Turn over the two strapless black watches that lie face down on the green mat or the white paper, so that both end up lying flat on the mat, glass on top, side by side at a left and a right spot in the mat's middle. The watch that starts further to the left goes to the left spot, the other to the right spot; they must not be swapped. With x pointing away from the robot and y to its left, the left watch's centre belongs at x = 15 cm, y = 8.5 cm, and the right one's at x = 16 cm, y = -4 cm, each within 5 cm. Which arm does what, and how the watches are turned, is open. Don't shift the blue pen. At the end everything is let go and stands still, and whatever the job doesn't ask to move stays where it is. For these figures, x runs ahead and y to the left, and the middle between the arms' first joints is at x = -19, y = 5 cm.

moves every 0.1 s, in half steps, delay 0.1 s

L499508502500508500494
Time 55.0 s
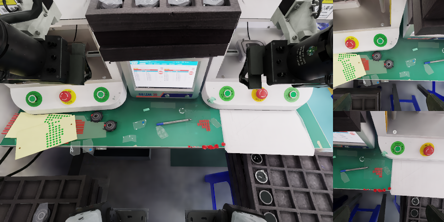C560 R548564305499588548600500503092 L445563306498587549600502500092

L498514501500516500494
L497534503500532500488
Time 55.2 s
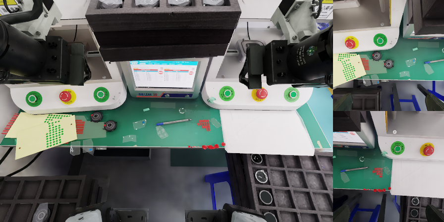C560 R548564305499588548600500503092 L445564306499588548600502499089

L492544508502544501488
L493560509502554501488
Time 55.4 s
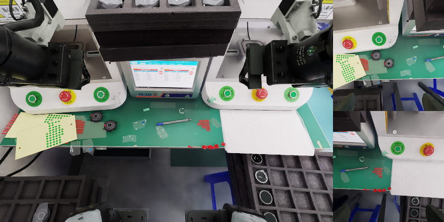C560 R548564305499588548600500503092 L444568306502589546600501494080

L497566512504560499489
L499572510504562499493
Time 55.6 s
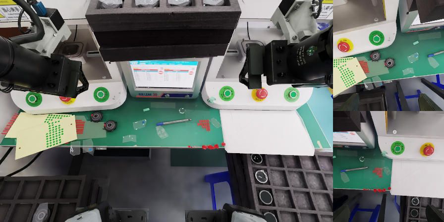C560 R548564305499588548600500503092 L443573307507589545599501483071

L499574512505564497500
L496578514505564497500
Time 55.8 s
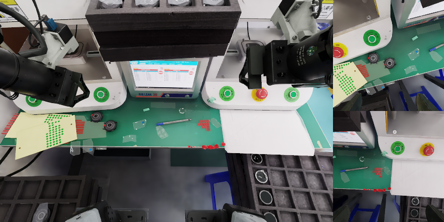C560 R548564305499588548600500503092 L442580307513589543595500470067

L496578515507564498500
L498576514509564498500
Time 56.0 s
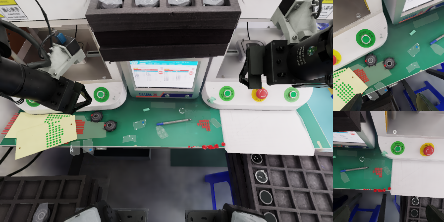C560 R548564305499588548600500503092 L441587308520590539590499457067

L498574514509564498500
L496576514509562498500
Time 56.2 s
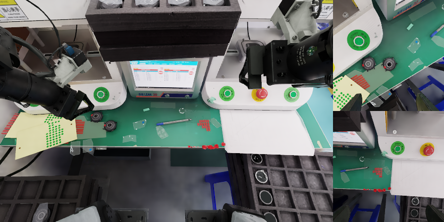C560 R548564305499588548600500503092 L440594309526590535583498445067

L494578513509562498500
L495578511509560496500
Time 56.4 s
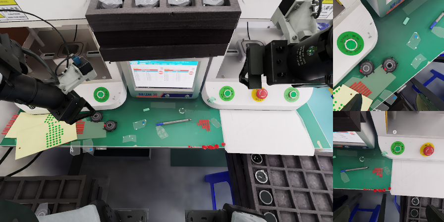C560 R548564305499588548600500503092 L439601309531590531574497433067

L497578512509560496500
L497578512509560496500
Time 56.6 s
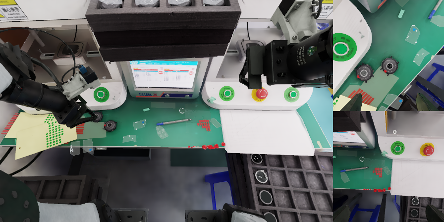C560 R548564305499588548600500503092 L439608310536590525564496423067

L497578512509560496500
L499574512509556496500
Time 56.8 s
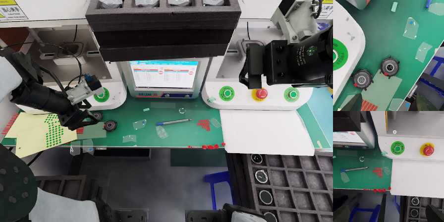C560 R548564305499588548600500503092 L438615311540590519552495415067

L499564512511550497500
L501550513513542497500
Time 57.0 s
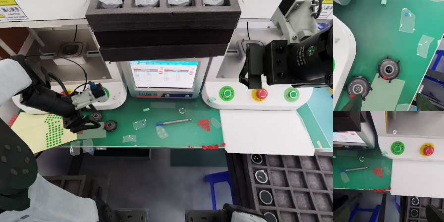C560 R548564305499588548600500503092 L438622311544589513541493409067

L503538513513536499500
L507532512511530499500
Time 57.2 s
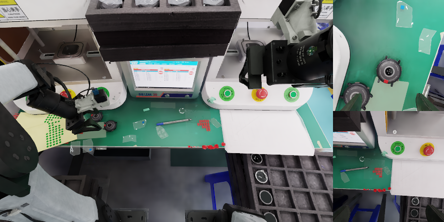C560 R548564305499588548600500503092 L438626311545589510532494405067

L505526512507524498500
L508522510507518498500
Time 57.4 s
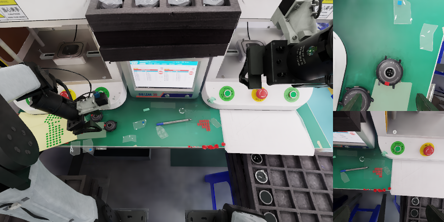C560 R548564305499588548600500503092 L438629311546588508527495404067

L509516513506512500500
L511514513506510500500
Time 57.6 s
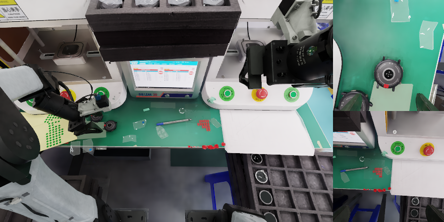C560 R548564305499588548600500503092 L438631311547588507524495403067

L512514508504508499500
L515518504502506499500
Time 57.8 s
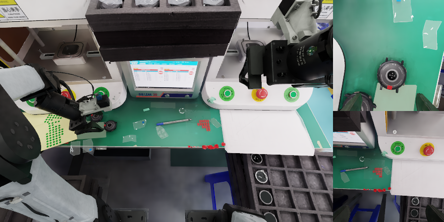C560 R548564305499588548600500503092 L439631312546588508522497403067

L516520502
L514516502
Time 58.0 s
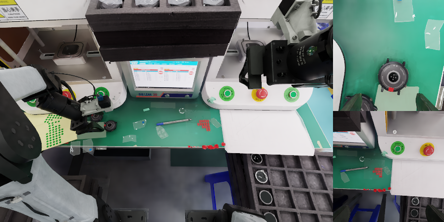C560 R548564305499588548600500503092 L439632313546589508522498402067

L512512501
L510510501
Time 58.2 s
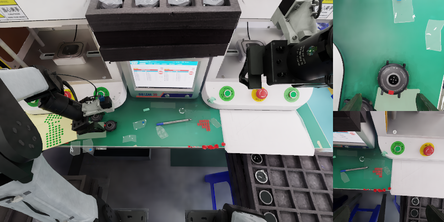C560 R548564305499588548600500503092 L440633313546589508521498402067

L508508500
L508508500
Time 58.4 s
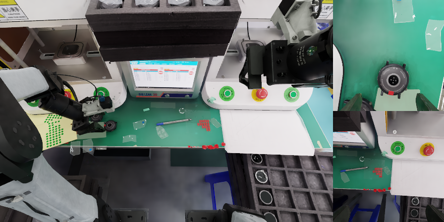C560 R548564305499588548600500503092 L440633313546589508521498402067

L508508500
L508508500
L506504500
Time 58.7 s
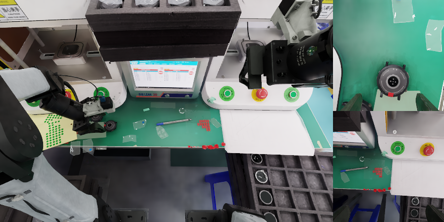C560 R548564305499588548600500503092 L440634313546588508520498402067

hold
hold
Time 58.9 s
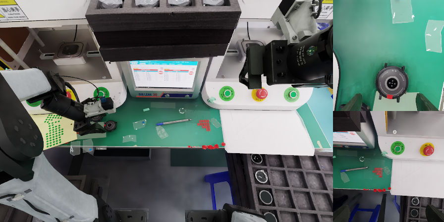C560 R548564305499588548600500503092 L441634312546588507520497402067

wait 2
R500502500501504504494 L515510500
R500506500500508508494 L528524497
R498512499501516521488 L530524496
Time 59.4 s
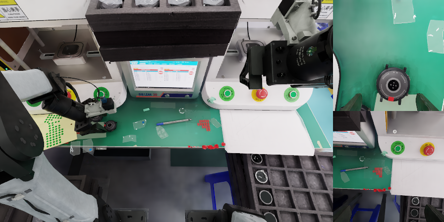C560 R548564305498588547600500503088 L442636313546588508519499402067

R496516499502526532488 L521518498
R490522499500530537488 L508508502
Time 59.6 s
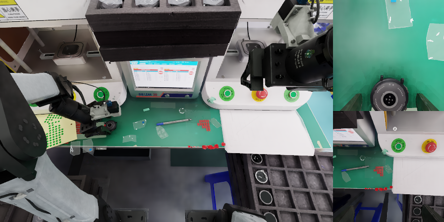C560 R548566305497589546600504499079 L444638312547588507517499402067

R484522498501530542492 L502506501499494498500
R480522497500530544500 L501502498498494499494
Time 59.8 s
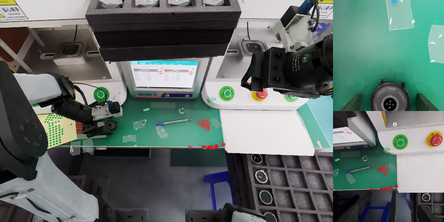C560 R548570305492589544599513491071 L445639312547588508518499402067

R476520498498528545500 L501500498496496499494
R471520498496528545500 L499500496496496499488
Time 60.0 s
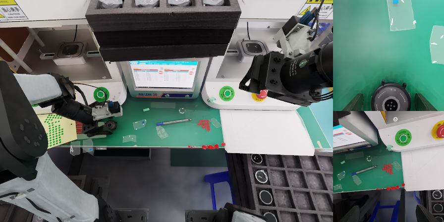C560 R547573304487589543596522484069 L445639313547588508518500402063

R470520502496526546500 L499500498496496499488
R468520502492526545500 L498500499498496501488
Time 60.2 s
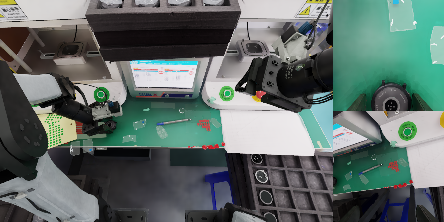C560 R545576304481589541592531477069 L445639313547588509519500402054

R468518504490526545500 L498500499498498501488
R467520506488524544500 L496488499503498503488
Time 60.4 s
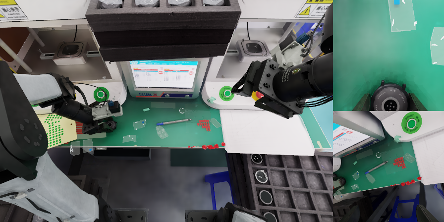C560 R543578303474588539587539470069 L445639313547588509520499402047

R469524506485524546500 L496474499507500506488
R467526508482524545500 L499466496504496501494
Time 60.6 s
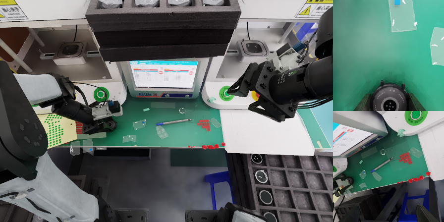C560 R541581303467587537581546463069 L445639313547588509520499402046

R466524509480524544500 L500458494501492498494
R464520509480522544500 L509444490493482488494
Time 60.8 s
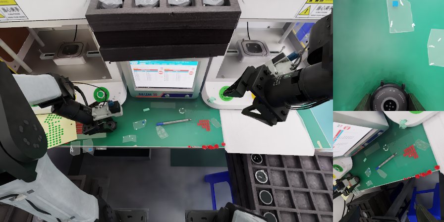C560 R539584303461585534573551456069 L446638312548588508521497402045

R464520509478522542500 L517432492489476480504
R464520509476522541500 L524424502488468476500
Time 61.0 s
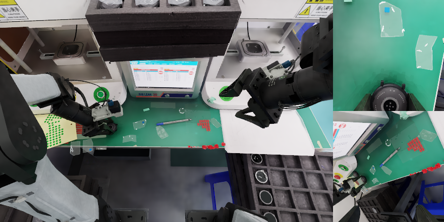C560 R536586303454583531566555448069 L448636308551586503524489403045

R462520510476522541500 L527420516490464475500
R460520510474522541500 L534422520490462475500
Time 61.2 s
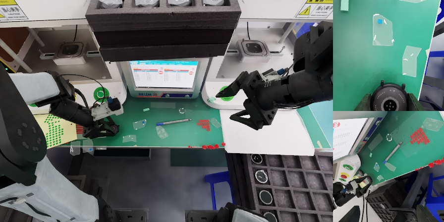C560 R534588303448581528558557441069 L451633306557582500529480407045

R461518508472522540500 L540426519489462472500
R456516509471520538500 L547430519487462472500
